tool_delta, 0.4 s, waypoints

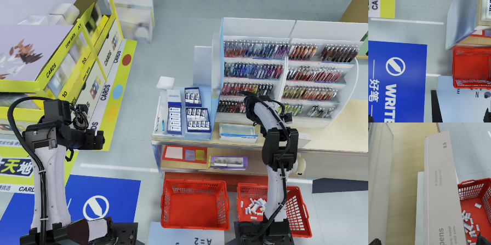R 448 847 540, 81 58 -6, -18 16 -97, 78. L -338 658 368, 1 90 44, 100 0 -1, 92. Camera 955, 0 83 56, 100 0 0

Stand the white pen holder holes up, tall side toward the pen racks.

R482512526500511498499 L500500500
